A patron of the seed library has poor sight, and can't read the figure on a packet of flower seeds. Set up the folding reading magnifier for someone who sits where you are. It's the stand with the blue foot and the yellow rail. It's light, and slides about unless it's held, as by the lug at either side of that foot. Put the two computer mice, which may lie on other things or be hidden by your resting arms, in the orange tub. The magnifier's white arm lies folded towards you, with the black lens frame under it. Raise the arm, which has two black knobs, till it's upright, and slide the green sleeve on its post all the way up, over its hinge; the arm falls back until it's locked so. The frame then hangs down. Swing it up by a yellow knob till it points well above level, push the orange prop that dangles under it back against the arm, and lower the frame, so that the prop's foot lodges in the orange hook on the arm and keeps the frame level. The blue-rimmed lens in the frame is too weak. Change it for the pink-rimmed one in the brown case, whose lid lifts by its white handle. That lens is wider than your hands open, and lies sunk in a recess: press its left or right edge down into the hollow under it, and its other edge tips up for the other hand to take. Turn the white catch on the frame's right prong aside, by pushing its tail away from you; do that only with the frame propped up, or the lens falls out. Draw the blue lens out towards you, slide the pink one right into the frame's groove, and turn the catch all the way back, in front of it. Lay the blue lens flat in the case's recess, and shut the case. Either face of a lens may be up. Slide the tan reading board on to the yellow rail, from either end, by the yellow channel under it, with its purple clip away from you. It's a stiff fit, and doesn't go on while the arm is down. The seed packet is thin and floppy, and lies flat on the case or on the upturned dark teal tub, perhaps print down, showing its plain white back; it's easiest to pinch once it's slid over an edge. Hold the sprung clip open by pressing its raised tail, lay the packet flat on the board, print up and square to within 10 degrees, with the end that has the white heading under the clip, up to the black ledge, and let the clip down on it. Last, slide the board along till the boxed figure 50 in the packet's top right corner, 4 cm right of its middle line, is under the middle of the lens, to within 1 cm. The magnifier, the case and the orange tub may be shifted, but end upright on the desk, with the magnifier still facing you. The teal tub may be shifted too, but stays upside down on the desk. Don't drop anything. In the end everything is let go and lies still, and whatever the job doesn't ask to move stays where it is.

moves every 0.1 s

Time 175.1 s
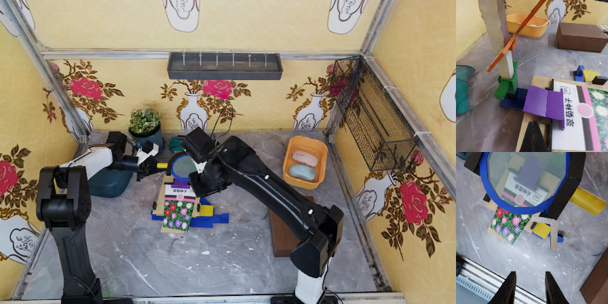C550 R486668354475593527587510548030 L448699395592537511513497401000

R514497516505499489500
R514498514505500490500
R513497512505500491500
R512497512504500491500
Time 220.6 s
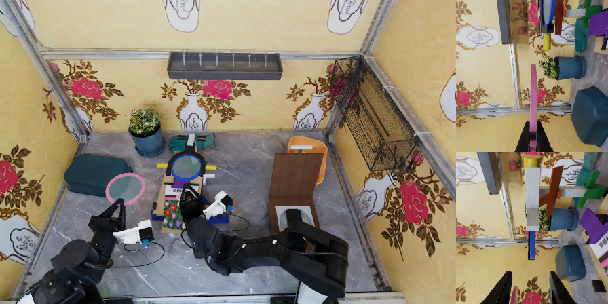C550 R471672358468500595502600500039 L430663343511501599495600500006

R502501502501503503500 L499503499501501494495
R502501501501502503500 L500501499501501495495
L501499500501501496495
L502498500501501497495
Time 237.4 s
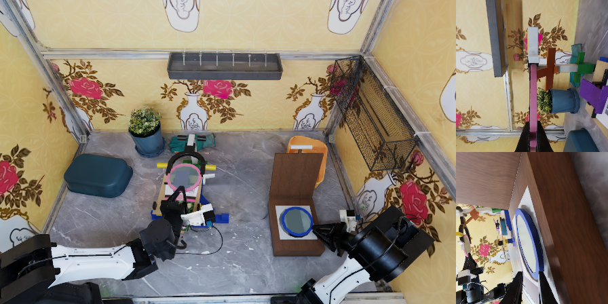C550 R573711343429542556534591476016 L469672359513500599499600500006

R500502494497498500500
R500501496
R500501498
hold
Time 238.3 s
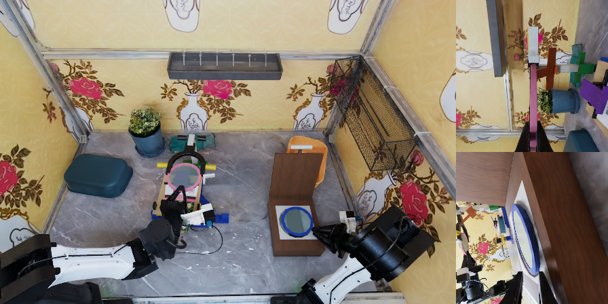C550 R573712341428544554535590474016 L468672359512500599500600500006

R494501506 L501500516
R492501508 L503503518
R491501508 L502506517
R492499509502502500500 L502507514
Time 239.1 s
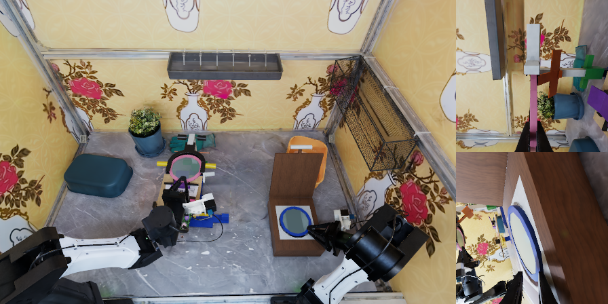C550 R570713343428545552535589472016 L469671367513500599500600500006

R500497505504502500500 L500505510
R500497505504502500500 L500505510
R500497505504502500500 L500504508
R499497504503502500500 L500503505
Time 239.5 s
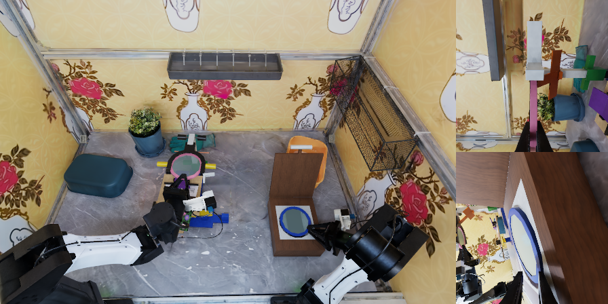C550 R570713344428544554535590473016 L469671370513500599500600500006

R499497503 L500504503
R499497502 L500504502
R499498501 L500504502
L500504502
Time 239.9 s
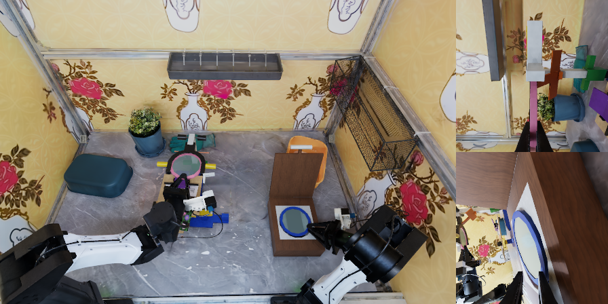C550 R570712344429543555534590474016 L469672370513500599500600500006

L500503501
L500503500
L500503500
L500502500
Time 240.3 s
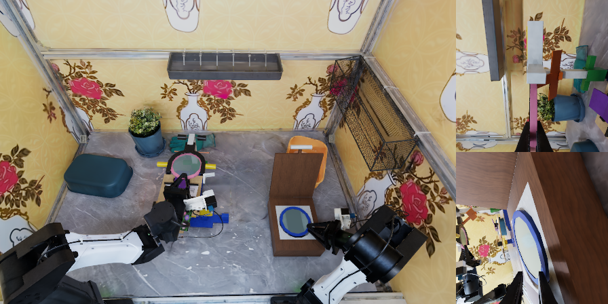C550 R570712344429543555534590474016 L469672370513500599500600500006

L500502500
L500502500
L500502500
L500502500
L500502500
L500502500
L500502500
R500486500 L500502500500501501525
R500471500 L500502500500501501525
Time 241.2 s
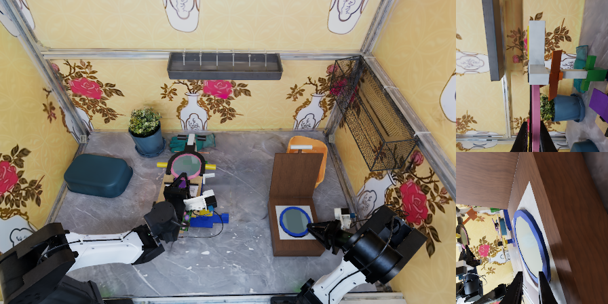C550 R570710344429543556534590474016 L469672370513500599500600500020

R500460500 L500502500500501501518
R501466500 L499503500
R499481498498499502500 L500503499
R497493497497499503500 L500503499
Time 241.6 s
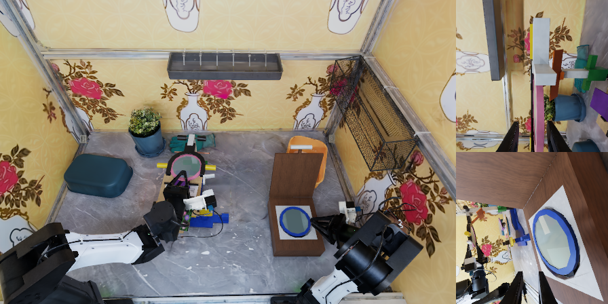C550 R570701345430543556536590475016 L469671370513499599500600501029

R499497499497499502500 L500503499
L500503499
L500503490
R502499501 L499503483
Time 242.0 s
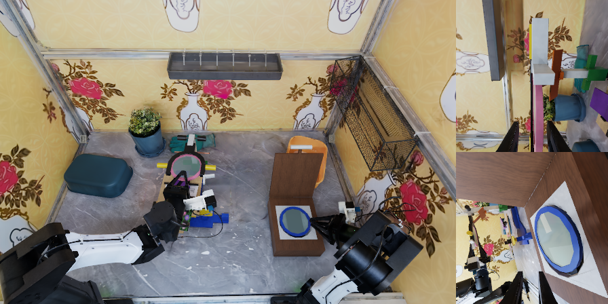C550 R570701344429543556535590474016 L469672370513500599500600500029

L498503479
L497498482
R500502499 L495494485
R500502499 L494495487501497498500
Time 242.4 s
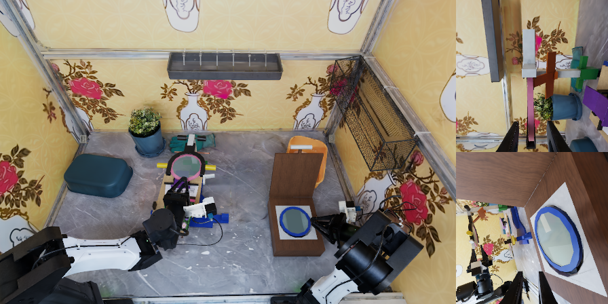C550 R570701344429544555535590474016 L470673365515500599499600500029

L495496486
L495496486
L494496486
L493495487
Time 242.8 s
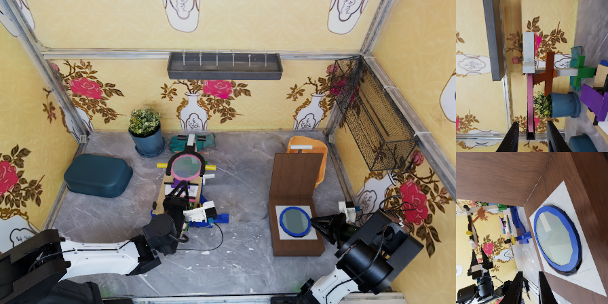C550 R570701344428544554535590473016 L470673362515500599499600500029

L494496487
L494496491
L495496493
L495496495
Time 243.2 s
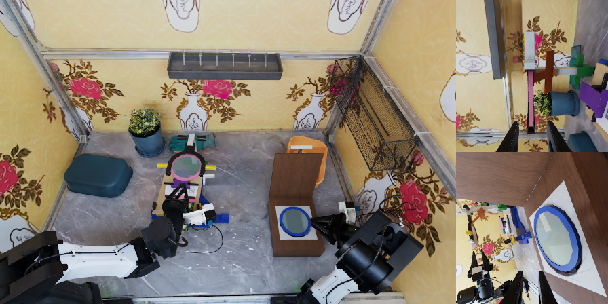C550 R570701344428544554535590474016 L470673360514500599499600500029

L495496496
L496496496
L496496495
L496497496
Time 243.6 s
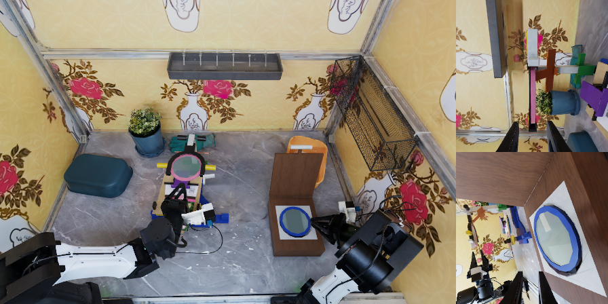C550 R570701344428544554535590474016 L469672360513499599500600501029

L498498498
hold
hold
hold
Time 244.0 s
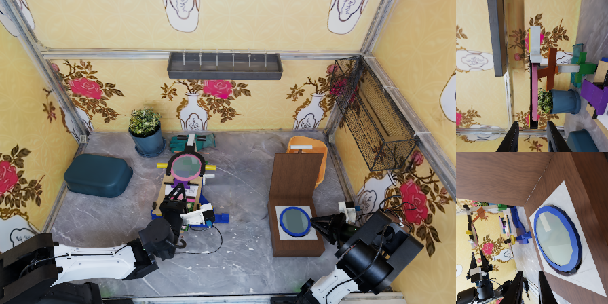C550 R570701344428544554535590474016 L468672359513499599500600501029

hold
R496502512497507497493 L492502498495498494500
R491504523493514494493 L484504496491496488500
R487505532491519491490 L477506494488493482500
R492505538490524490492 L474511495485492480500
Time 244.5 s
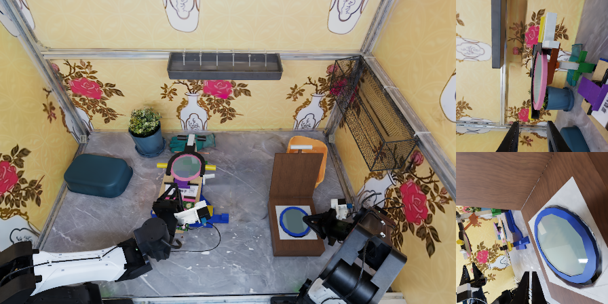C550 R563702348435552556539585466002 L464670358509503600513599496029

R499507544489528491500 L474517495483491480500
R502509546488531492500 L474519496483490480500
R503507548489533491500 L473516496483489479500
R505504548491534489500 L472513497483489479500
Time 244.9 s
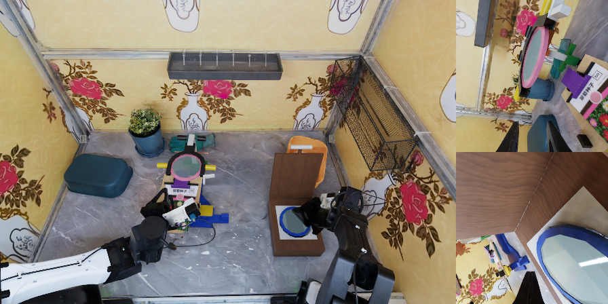C550 R557706358451567556538574445000 L456674355504516599534593483029

R507509545494531490500 L471512496483489478500
R510513543497528491500 L471512495483489478500
R515512534500522493500 L473514494483490478500
R514507525504516495500 L473514494482491478500
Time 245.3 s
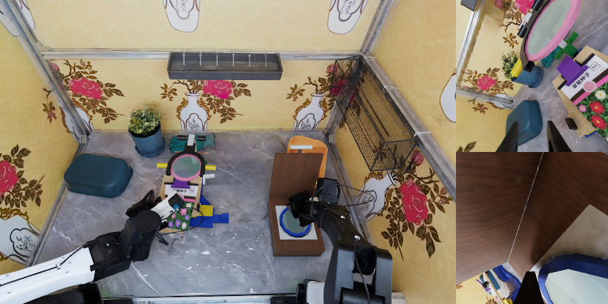C550 R557713366468577556532564430000 L447675354498529596556580477029

R514501520508511496500 L474513493482491478500
R509502516508507497500 L475512492482492477500
R506502512506504498500 L476512491483492477500
R505499510506503498500 L476512490483492477500
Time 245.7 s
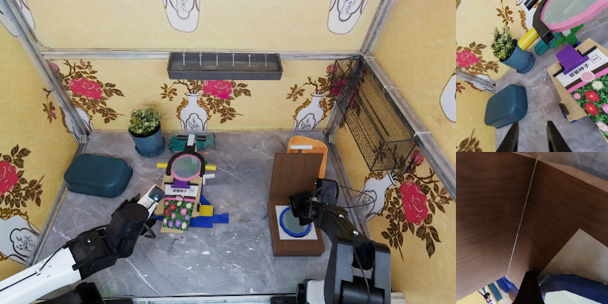C550 R558715368471576558529565429000 L438678352497543590575561474029

R504495507507503498500 L478511490482493478500
R504495503506503498500 L479509490482493477500
R504495500506503498500 L480509490483493477500
R504495498505502498500 L481509488483494477500
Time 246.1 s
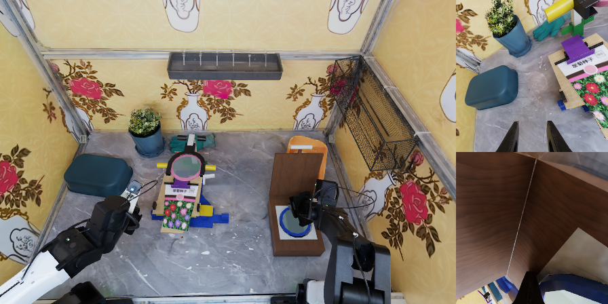C550 R558715368472576559529565430000 L429680351498555583589540476029

R505495497505502498500 L482510488483495477500
R505495497505502498500 L483508488483495476500
R505488496505502498500 L486507488484496477500
R505482497505502498500 L492505489485498479500
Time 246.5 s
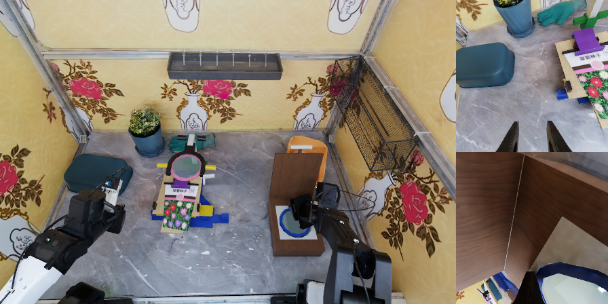C550 R558714365472576559528565430000 L419682348502566575597517483029

R504478499505501498500 L496504489487500481500
R504482502504501498500 L502502492491502486500
R504481504505501498500 L506500494494503491500
R504481506506501498500 L508499495496503495500
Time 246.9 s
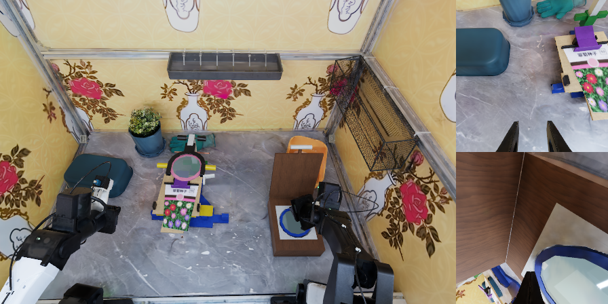C550 R558712363472577558528564429000 L417684347508571570599504484029

R505479506506501498500 L506497497497502496500
R505477507507501498500 L504496498498501497500
R505477508507501498500 L503496499499501497500
R504478507507501498500 L502496499
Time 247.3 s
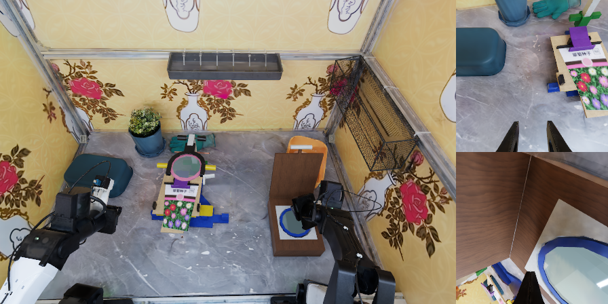C550 R559709362472577558528564429000 L419683346511571570598502483029

R504481507507501498500
R504484508507501498500
R504486509507501498500
R504486510507501498500
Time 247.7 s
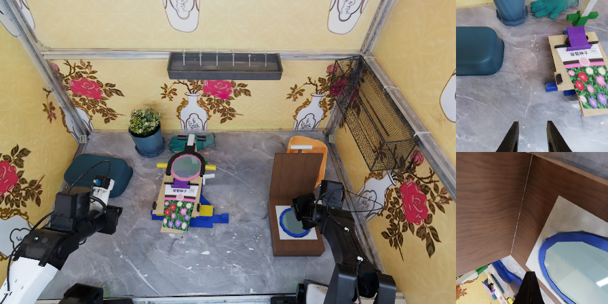C550 R558708361472577558528564428000 L419683346512571569598500482029

R504486510507501498500
R504486511507501498500
R504487510507501498500
R504490509506501498500
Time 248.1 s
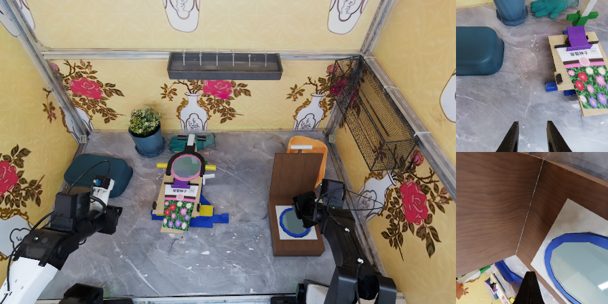C550 R559706363473575560528566431000 L419683346512571569598500482029

R503494506504501499500
R502497504
R502499502
hold
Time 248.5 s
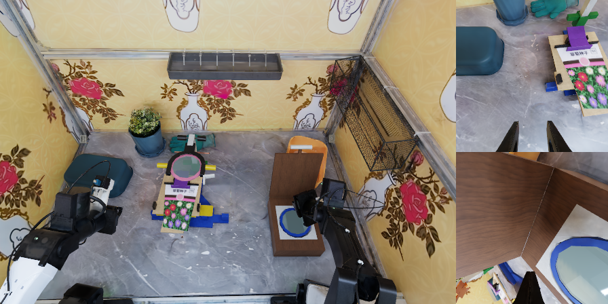C550 R559704364474573563529568433000 L419683346512571569598500482029

hold
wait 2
R497482506504504501531
R496463512508508502531
R495446517513512503519
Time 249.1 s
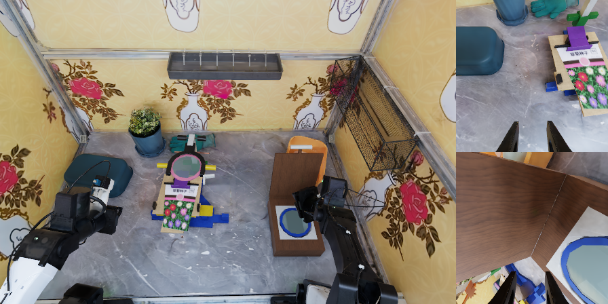C550 R559697367476569568525572436030 L419683346512571569598500482029

R493441519514514504500
R494445517512515505500
R496447518511516505500
R498446519512517505500
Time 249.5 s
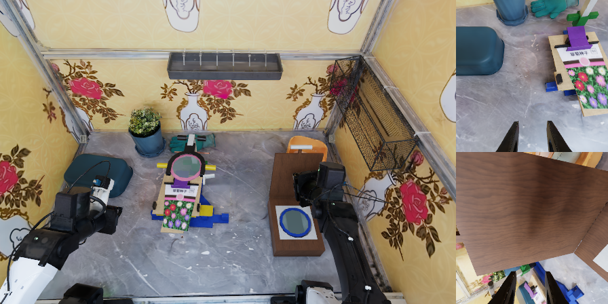C550 R556678373483557581515582445030 L419683346512571569598500482029

R499445519513518505500
R500444519514518505500
R501443520514518505500
R503461514510514503500
